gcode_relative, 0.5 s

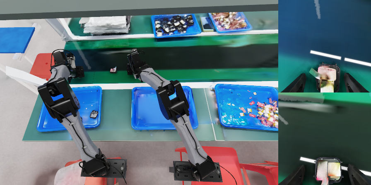R 590 91 5, 70 16 -69, 20 -98 -1, 76. L 531 464 5, 50 12 -86, 22 -98 -1, 67. Camera 6 18 772, 46 5 -89, 3 -100 -4

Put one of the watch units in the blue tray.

T1 G91 G1 X-0.5 Y-1.1 Z2.2 A-0.1 B0.1 C0.0 S19.9
T2 G91 G1 X-0.7 Y-0.6 Z2.5 A-0.6 B0.4 C0.0 S19.9
